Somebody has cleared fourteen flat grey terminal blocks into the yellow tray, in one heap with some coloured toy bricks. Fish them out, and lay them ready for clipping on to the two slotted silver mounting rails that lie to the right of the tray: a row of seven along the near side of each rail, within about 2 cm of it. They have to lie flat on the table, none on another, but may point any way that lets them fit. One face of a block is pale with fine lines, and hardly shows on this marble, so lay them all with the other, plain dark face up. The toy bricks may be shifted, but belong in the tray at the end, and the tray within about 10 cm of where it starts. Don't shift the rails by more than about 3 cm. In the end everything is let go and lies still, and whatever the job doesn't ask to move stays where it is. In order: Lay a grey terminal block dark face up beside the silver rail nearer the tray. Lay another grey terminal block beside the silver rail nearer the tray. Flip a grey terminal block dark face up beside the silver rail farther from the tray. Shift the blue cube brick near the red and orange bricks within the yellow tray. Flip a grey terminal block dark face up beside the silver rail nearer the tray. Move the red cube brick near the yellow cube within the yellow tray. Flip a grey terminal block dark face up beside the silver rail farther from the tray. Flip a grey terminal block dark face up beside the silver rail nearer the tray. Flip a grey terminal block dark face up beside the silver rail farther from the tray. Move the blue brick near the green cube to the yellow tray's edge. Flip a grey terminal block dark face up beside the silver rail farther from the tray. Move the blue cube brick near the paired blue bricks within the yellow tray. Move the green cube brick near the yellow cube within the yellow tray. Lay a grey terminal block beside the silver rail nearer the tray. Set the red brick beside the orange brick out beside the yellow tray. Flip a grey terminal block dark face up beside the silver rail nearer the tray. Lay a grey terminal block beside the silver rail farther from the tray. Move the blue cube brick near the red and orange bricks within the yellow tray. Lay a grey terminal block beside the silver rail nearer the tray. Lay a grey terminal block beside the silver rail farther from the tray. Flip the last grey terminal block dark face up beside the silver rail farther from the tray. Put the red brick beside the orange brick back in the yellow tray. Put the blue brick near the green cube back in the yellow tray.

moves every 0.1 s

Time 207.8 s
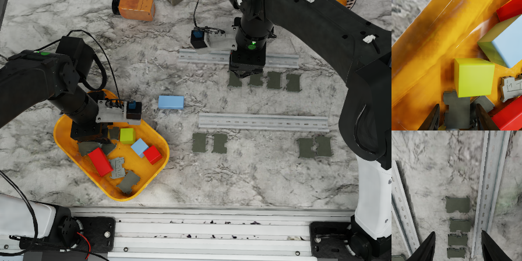C572 R516659341488599502510499600054 L440674306518598488505487401043

hold
hold
hold
hold
R508499498 L500500499500500500478
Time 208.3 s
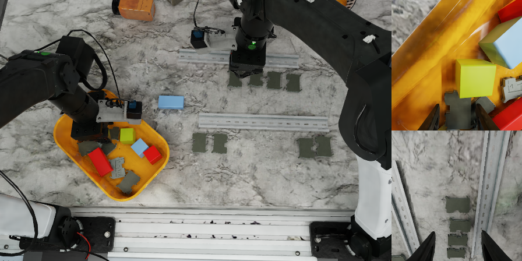C572 R516659340488599502510500600054 L441674306518598488505487401039

R515498496 L500500499500500500478
R528496492 L501490500500500500487
R537487492 L501480500500500500488
R526480496504499503500 L501480501500500500488
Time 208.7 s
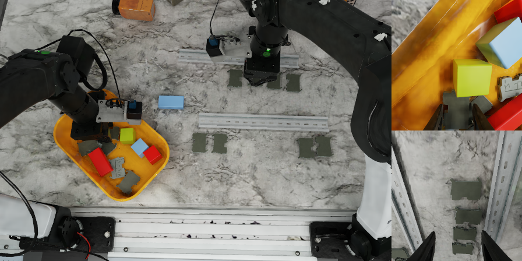C572 R526662337491600497512504599054 L441672306518597487505486401035

R526477497506498504500 L505470502502494500490
R527481495505497504500 L508465501502488500490
R531486490503497503500 L509462500502486500490
R536485492503498502500 L512460500503483500490
